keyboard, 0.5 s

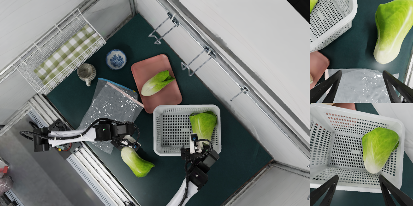R 183 1240 -98, -1 87 50, 99 -6 13, 93. L -145 1266 -59, 35 91 -23, -58 2 -81, 93. Camera 1398, -1 100 9, 100 1 0

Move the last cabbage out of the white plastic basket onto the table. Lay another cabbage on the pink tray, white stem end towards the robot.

R> d23 f11 w6 e1 l1 L> a8 f4 s25 e6
